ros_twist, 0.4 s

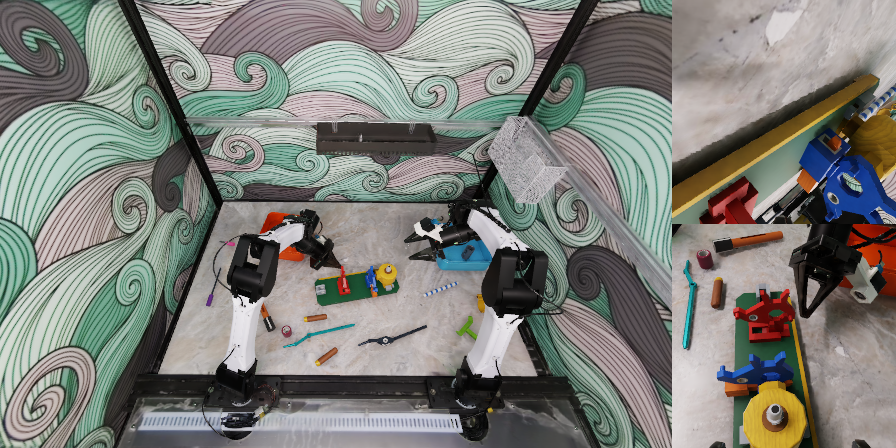R 355 -176 195, -5 88 -47, 100 9 5, 58. L 374 43 61, -20 -74 -64, 35 -66 66, 0. Camera -135 54 887, 65 0 -76, 1 -100 1

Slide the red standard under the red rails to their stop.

right_twist: {linear: {x: 0.000, y: 0.000, z: 0.000}, angular: {x: 0.00, y: 0.00, z: 0.00}}
right_gripper: {position: 0.058}
left_twist: {linear: {x: -0.023, y: 0.002, z: -0.001}, angular: {x: 0.04, y: -0.04, z: 0.02}}
left_gripper: {position: 0.000}
